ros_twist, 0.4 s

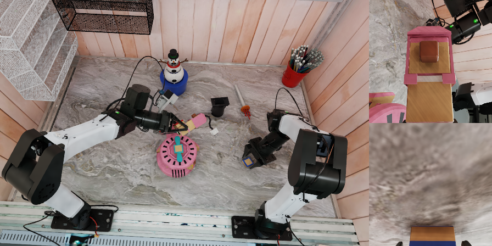R 234 -283 21, -19 36 -91, -87 -49 -1, 46. L 281 -21 178, -2 -94 -35, -33 -33 89, 31. Camera -91 -30 853, 50 1 -86, 4 -100 2

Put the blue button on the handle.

right_twist: {linear: {x: -0.001, y: 0.001, z: 0.012}, angular: {x: 0.00, y: -0.01, z: 0.02}}
right_gripper: {position: 0.018}
left_twist: {linear: {x: 0.000, y: 0.001, z: 0.001}, angular: {x: 0.03, y: -0.07, z: -0.01}}
left_gripper: {position: 0.018}
